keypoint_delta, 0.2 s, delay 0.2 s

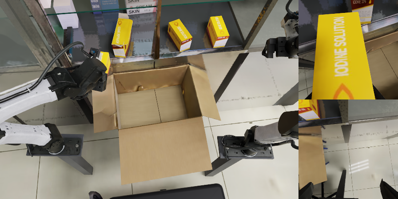R 471 663 525, 0 89 45, 100 0 1, 92. L -191 775 490, 13 72 68, 98 3 -21, 58. Camera 976, 1 89 45, 100 -1 0

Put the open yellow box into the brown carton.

L607494477460507509476511476
